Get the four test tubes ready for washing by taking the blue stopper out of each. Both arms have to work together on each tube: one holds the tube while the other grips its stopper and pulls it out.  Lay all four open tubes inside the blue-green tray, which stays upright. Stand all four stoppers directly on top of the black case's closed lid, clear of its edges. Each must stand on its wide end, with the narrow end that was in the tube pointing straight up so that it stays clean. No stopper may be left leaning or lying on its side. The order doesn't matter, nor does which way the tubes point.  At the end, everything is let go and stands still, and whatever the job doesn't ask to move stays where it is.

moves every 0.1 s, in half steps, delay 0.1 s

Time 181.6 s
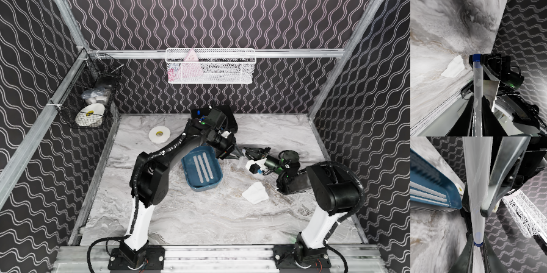C552 R543684375416500555524410537015 L539676362580558483560422517012

R601576590456554503500 L446474433472512508490
R599576588456554503500 L448474433472510508490
R601578584458556500500 L456474426468510508490
R607580576460558496500 L461476420464508508490
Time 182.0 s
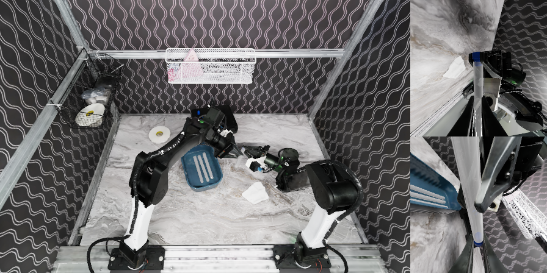C552 R542684377415500553526412540015 L538676362580558483560421512012

R606578574462558496500 L463474422462508508490
R606576574464558494500 L463474422462506508490
R606574574466558494500 L466472424462506508490
R604570574468558494500 L466472426464506506490
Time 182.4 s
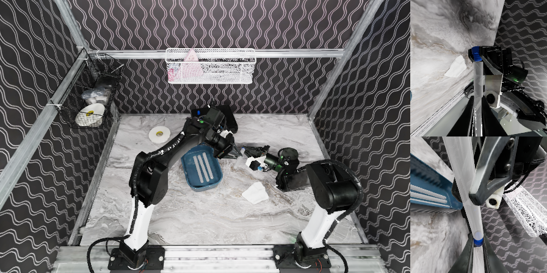C552 R550689383424505564531416544015 L535676358577559477563424517012

R545548557470534504500 L458496464485498513490
R495530556471516512500 L446528497499494524490
R483514547479508511500 L449544513506492526490
R476508543479506515500 L438562528514490533490
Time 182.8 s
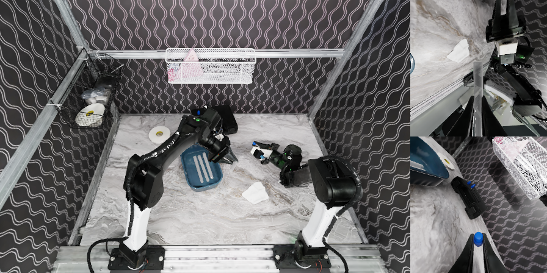C552 R558694394437513577542423548015 L530673353574562474567429522012

R472510542475506517500 L428570530518490539490
R470512538477504515500 L432560528520492535490
R466510542475504517500 L424554532524490537490
R467510544475506519500 L416556535524490541490
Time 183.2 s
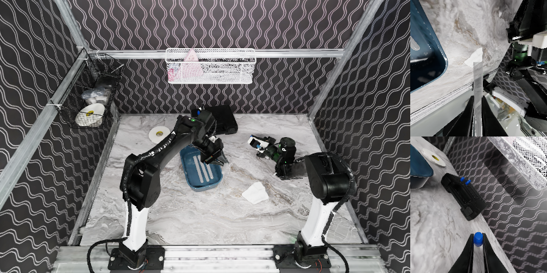C552 R555694402441517579550431552015 L521680356566573481575438522012

R468510538477504517500 L424552532522492537490
R464512542475506519500 L418552537524492541490
R461512548471508522500 L412556535527492547490
R464510536479506517500 L430546530522494539490
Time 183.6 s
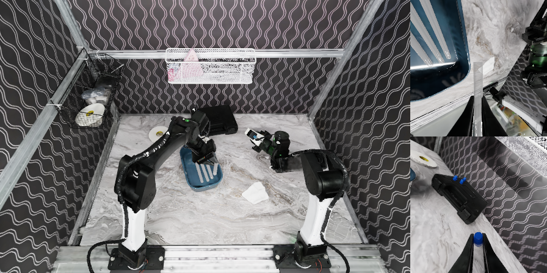C552 R552695410445520581560442555015 L511686359553584490584449521012

R462510536477508519500 L432540534522492541490
R460512540473510520500 L432540538525492545490
R453510553471512524500 L428542540527490553490
R449506555471514526500 L430540540529488556490
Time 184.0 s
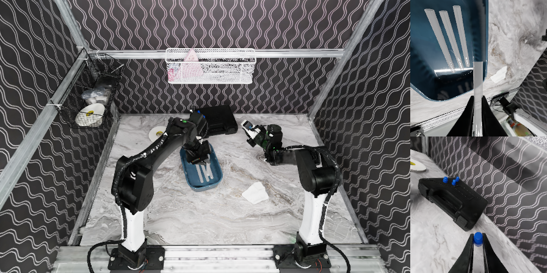C552 R548695419450524583569454555015 L503690362538592500591463520012

R449512549469516526500 L438536542529488556490
R451516549468518528500 L446534539529488558490
R451518545470518528500 L450538539531488558490
R450518543470520528500 L450542543532486560490
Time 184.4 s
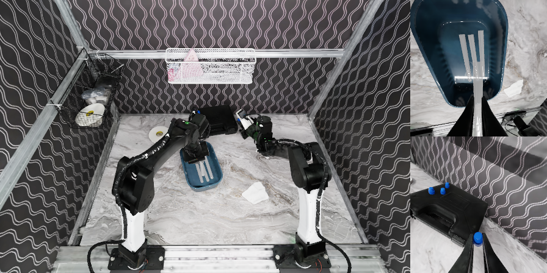C552 R542694429456529585580470552015 L497692365516598512596482519012

R450522539471520526500 L447562545530486560490
R448522537472520528500 L441582546528486561490
R452528531475518525500 L442604539523486555490
R457532523477516521500 L448606533519488545490
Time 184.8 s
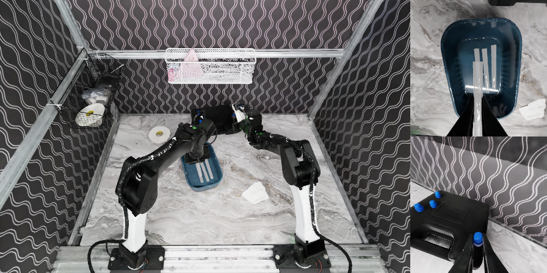C552 R535696437463534587589487543015 L491700368493597523598502522012

R467532512481512517500 L460586532518492535490
R470530506487508513500 L472570532517494525490
R472526504491504511500 L480560529515496521490
R472522504494500508500 L481558523511496519490
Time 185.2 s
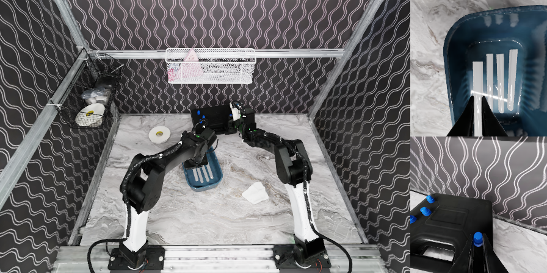C552 R534700439469539587593496536015 L487708370484595528596509525012

R470518502496498508500 L483558517509496518490
R472510500500496506500 L483550513507496516490
R472506498502494506500 L483548511507498516490
R472504498502492504500 L485546511505498516490
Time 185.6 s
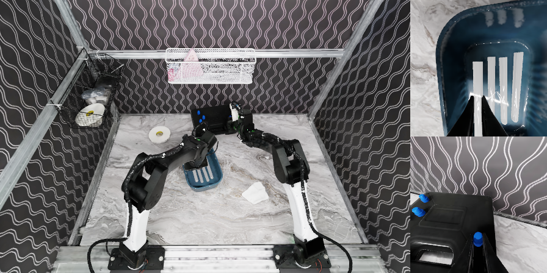C552 R533704440471541586595498533015 L487712371483594529596510526012

R470506500502492504500 L484548509505498516490
R470508500504492504500 L482550507503498516490
R470506498504492504500 L482548505503498516490
R470502498504490504500 L482542505503498516490
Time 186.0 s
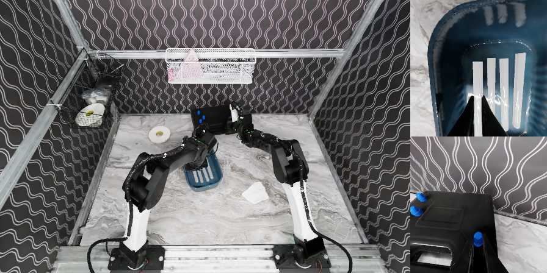C552 R533705440471541586595499532015 L487715372483594530596510526012

R470498498504490504500 L482538507503498516490
R470498496504490504500 L482534505503498516490
R470498496504490502500 L482532505503498516490
R470500496504490502500 L482532503503498516490
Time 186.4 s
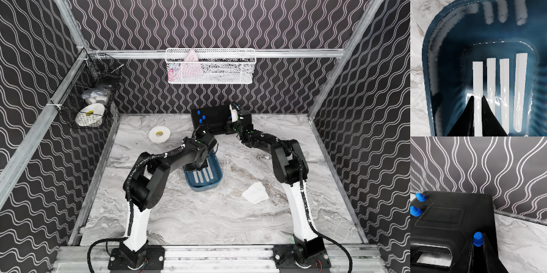C552 R533705440471541587595499532015 L487715372483594530596509526012

R474498498504490502500 L482532503503498516490
R482498497504492502500 L482528503501498514490
R490498499502494500500 L488516503503498510490
R496500500 L492502506504498506490
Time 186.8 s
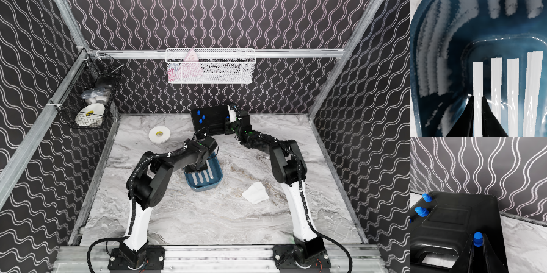C552 R530705440468540586594500535015 L486720372477593530595515526012

L496496504
hold
hold
hold
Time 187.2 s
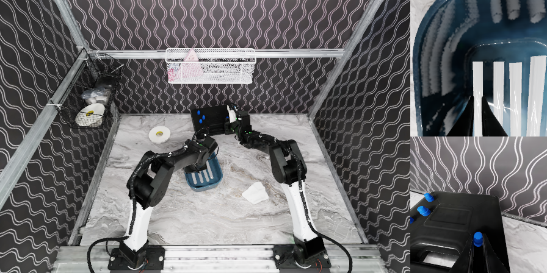C552 R530705440467539586593500536015 L485719373475592532595516527012

hold
R502498500500500500521 L502500498498500498514
R502500500500500500521 L502500498498500498513
R502498500500502500513 L502498500498500498511
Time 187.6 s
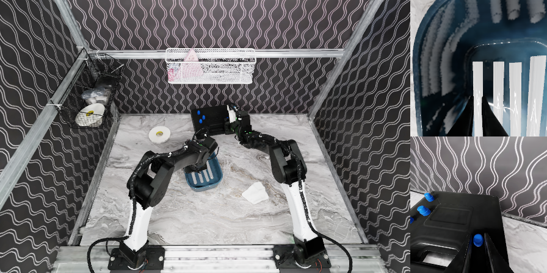C552 R530705440467539586593500536034 L485719373475592532595516527024

hold
hold
hold
R507484484 L502468498
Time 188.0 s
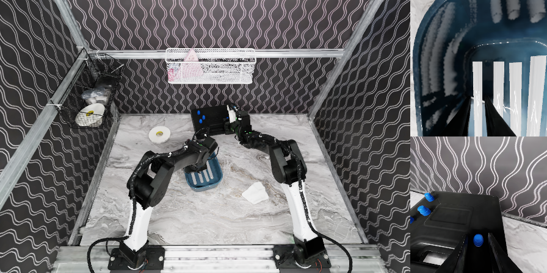C552 R530705440467539586593500536035 L485720373475592532595516527024

R514468467 L506438498
R519452453 L508408498
R521436445 L506388498
R519422451 L505386490
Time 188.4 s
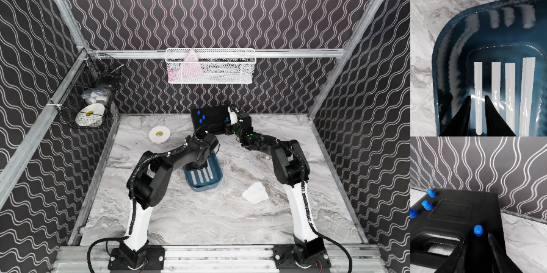C552 R532704434467541585593500536035 L486712373475592530595517527024

R517416455 L503390484
R516422459 L503406480
R516434461 L501418478
R514450465 L499432482
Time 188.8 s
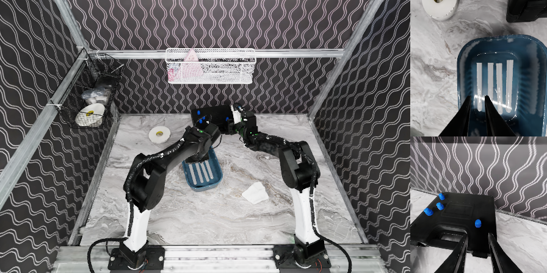C552 R534695429467539586593499536035 L487698373476592531595516527024

R512460469 L497440484
R509468477 L497454488
R507472482 L499464490
R505474486 L500470492
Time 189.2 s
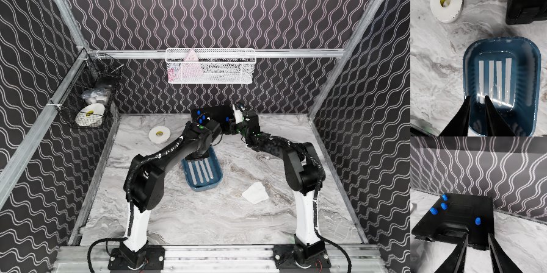C552 R534693427467540586593499536035 L487695372474592529595518527024

R505476486 L502470496506502496500
R505474488 L504470498506502496500
R505472488 L504470498506502496500
R503474490 L504476500506502496500
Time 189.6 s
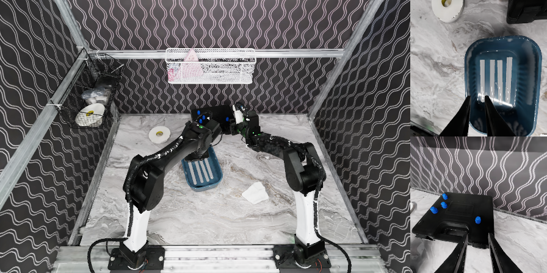C552 R535692426467540586593499536035 L487693371475592530595518527024

R502482494 L502484500
R500496496 L502494502
R500508498
R500510500 L502504502
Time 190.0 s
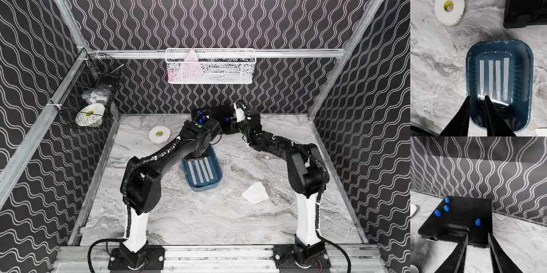C552 R535689425468539586593499536035 L487690371476592531595516527024

R500508500 L502504502
R500506502 L502504502
R500504502 L502504502
R500504502 L502504502
R500504502 L500504502
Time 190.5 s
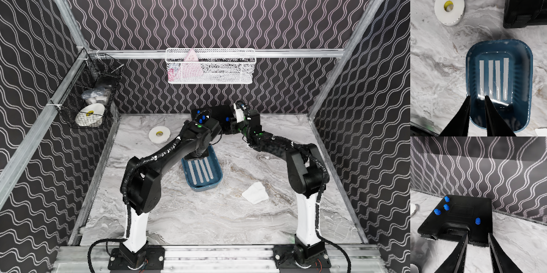C552 R535689425468539586593499536035 L487690371476592532595515527024

R500504502
R500504502
L500504500
L498504498
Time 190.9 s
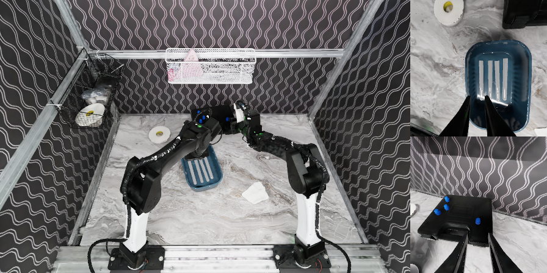C552 R535689425468539586594499535035 L487690371477592532595515526024

L498504498
L498504498
L498504498
L498504498
L498504498
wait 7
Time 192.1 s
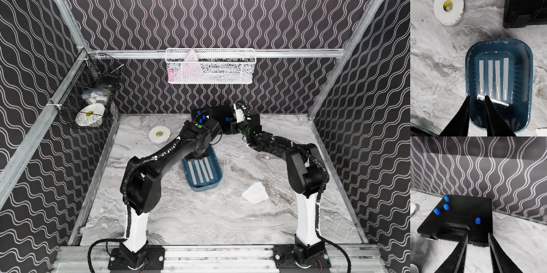C552 R535690425468540586594499535035 L487691371476592532595515526024

hold
hold
hold
hold
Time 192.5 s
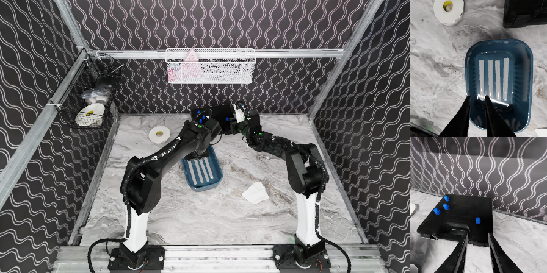C552 R535690425468540586594499535035 L487691371476592532595515526024

done
